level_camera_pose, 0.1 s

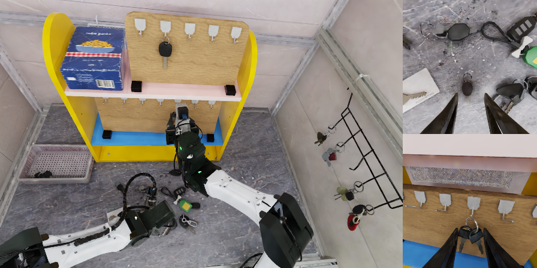R 0 567 472, -21 3 98, 98 -4 21, 42. L -72 829 205, 3 91 41, 100 1 -9, 42. Camera 861, 11 81 58, 99 -14 0
R500642368479503598598496521042 L482707301503591541600501491042

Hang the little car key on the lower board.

R500639369478499598598498522037 L482711304503590542600500493042
